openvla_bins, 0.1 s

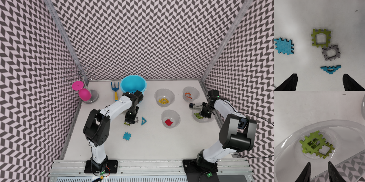R 488 169 904, 9 45 89, 38 -84 38, 31. L -32 195 865, 1 63 78, 24 -76 61, 79. Camera 892, -1 -63 -78

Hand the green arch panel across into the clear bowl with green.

128 118 116 130 128 128 87 128 128 128 128 128 128 219
